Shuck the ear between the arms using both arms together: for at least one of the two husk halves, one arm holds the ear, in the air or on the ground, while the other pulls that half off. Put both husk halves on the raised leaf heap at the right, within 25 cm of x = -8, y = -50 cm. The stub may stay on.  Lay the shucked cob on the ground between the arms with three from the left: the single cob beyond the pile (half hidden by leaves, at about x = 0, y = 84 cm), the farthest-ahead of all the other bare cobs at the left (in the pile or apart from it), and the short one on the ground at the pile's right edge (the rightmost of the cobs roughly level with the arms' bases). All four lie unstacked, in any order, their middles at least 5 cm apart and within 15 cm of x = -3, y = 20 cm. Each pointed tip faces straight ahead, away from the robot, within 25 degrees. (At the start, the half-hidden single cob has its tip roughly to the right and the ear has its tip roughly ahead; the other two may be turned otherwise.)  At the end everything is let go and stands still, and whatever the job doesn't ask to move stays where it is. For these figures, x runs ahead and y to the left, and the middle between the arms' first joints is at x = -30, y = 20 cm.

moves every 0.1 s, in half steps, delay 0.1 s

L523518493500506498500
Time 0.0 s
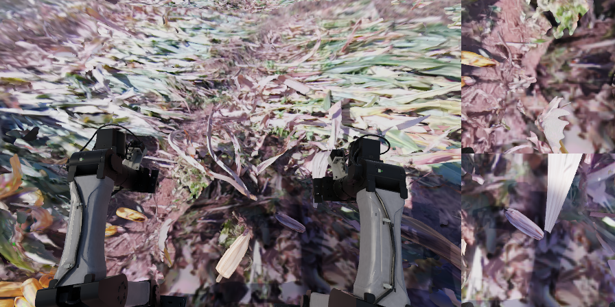C545 R577639340504589545600499494092 L432638351504588546600499493092

L546534487500512498500
L565546481500516496500
L568538483506516497500
L564532487509512495500
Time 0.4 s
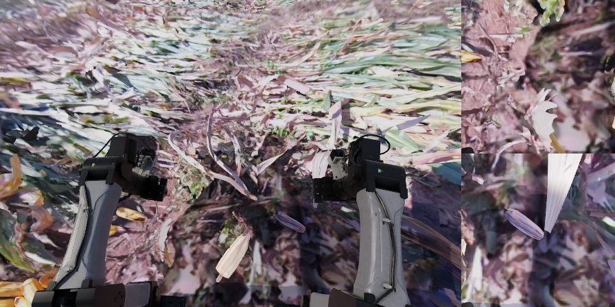C545 R577639340504589545600499494092 L439646348509591541599497484092

L563534491509512495500
L563536493509510495500
L563538493509510495500
L563536493511510495500
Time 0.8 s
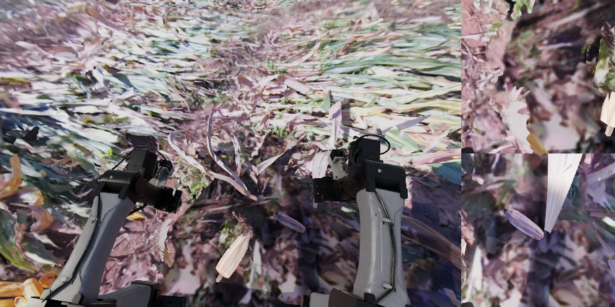C545 R577639340504589545600499494092 L450654344516591539596495474092

L563534493511510495500
L563534495511510495500
L563536495511508493500
L565536495509508493500
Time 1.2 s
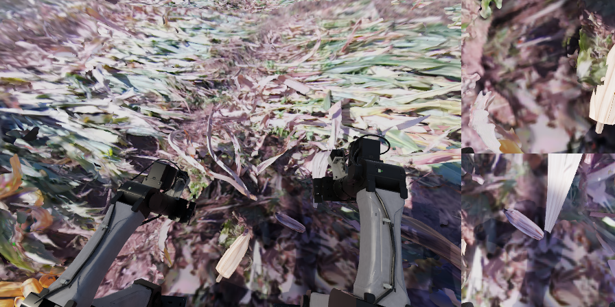C545 R577639340504589545600499494092 L461663340521591536593493464092

L565536495509508493500
L567534497511510491500
L567536497509510491500
L569536496509510491500
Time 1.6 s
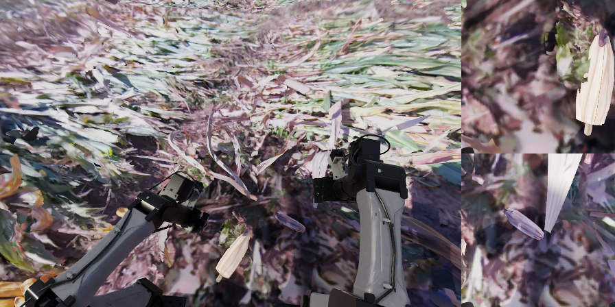C545 R577639340504589545600499494092 L472671337525591534589491455092

L571534498509510491500
L571542498507510491500
L568550500507508491500
L564556499507506493500
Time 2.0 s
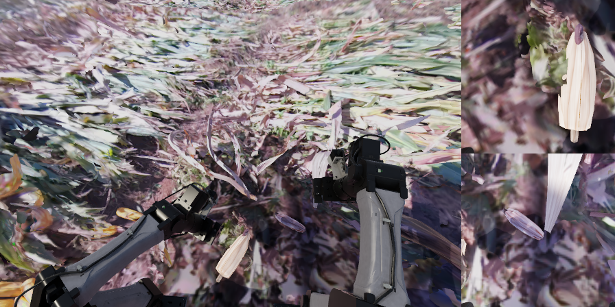C545 R577639340504589545600499494092 L482679333531590531584489447092

L564556501507506493500
L560558505507502493500
L558560506509498493500
L549560508509494493500
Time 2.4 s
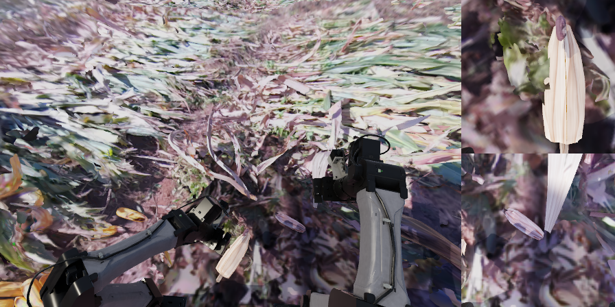C545 R577639340504589545600499494092 L491690331533590528581489442092

L543552509509494493500
L537540512509492491500
L528520515509492491500
L525516513509494493500
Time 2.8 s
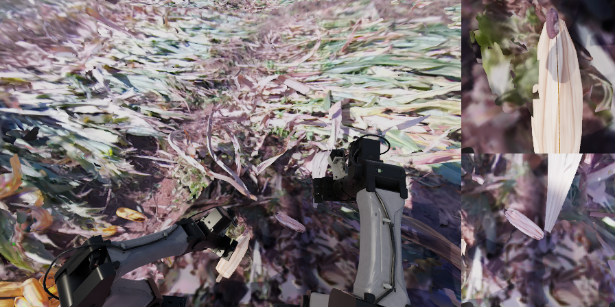C545 R577639340504589545600499494092 L496700329533590529581488442092

L521516510507494495500
L517522506504496496500
L514522504
L511520505504496498500
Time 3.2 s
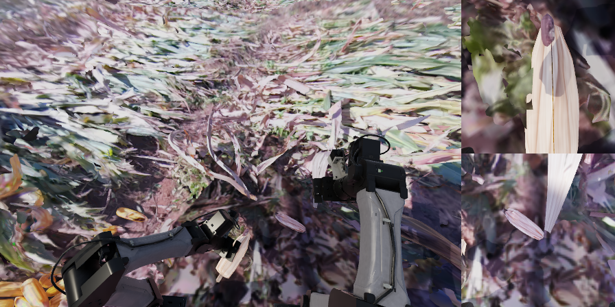C545 R577639340504589545600499494092 L498702330535589530581488443092

L512518503504496498500
L512518503504496498500
L512518503
L508512505
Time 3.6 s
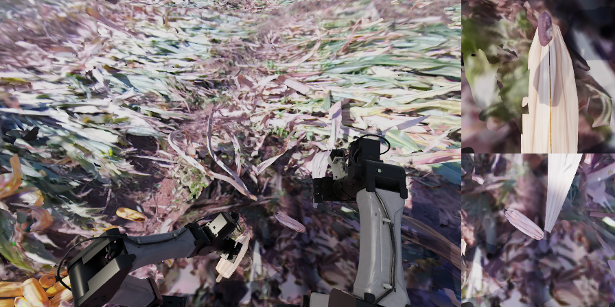C545 R577639340504589545600499494092 L500705330535589531581488443092

L506508505
L504504504
L502504504
L502504502
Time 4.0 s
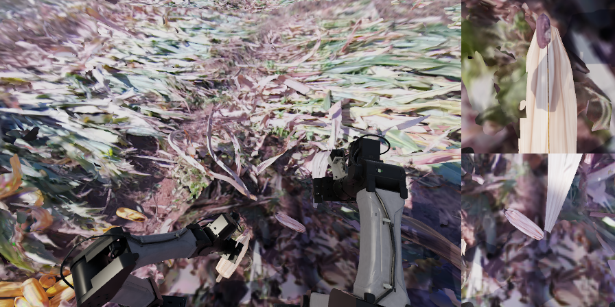C545 R577639340504589545600499494092 L500706330535588531581487443092

L500506502
L500504502
hold
hold
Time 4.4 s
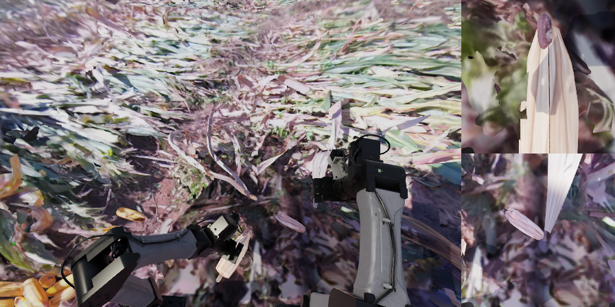C545 R577639340504589545600499494092 L500706330535588532582488444092

hold
hold
hold
L504524484505500491500
L509548473508498479500
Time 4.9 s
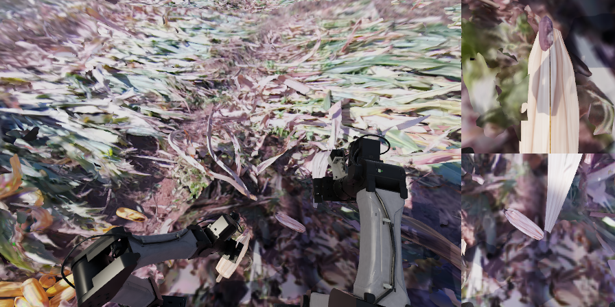C545 R577639340504589545600499494092 L501707330535587533582488444092

L512564467509496477500
L524554483509494475500
L537516508511494475500
L538508516510496481500
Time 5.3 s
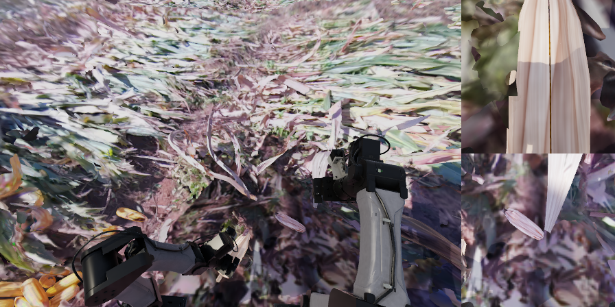C545 R577639340504589545600499494092 L498720322538587533582485444092

L534508518507496489500
L525522511502498496500
L517516508
L519506510500500498500
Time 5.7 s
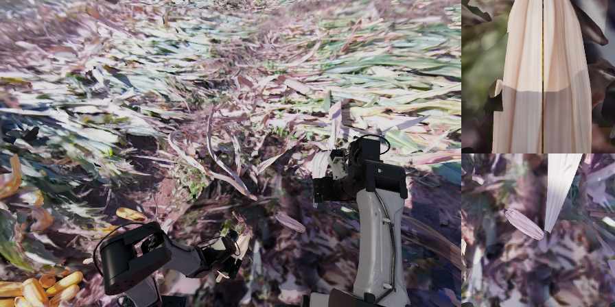C545 R577639340504589545600499494092 L500725323539585534582484445092

L521502510
L521506508500502500500
L523500511
L525496511
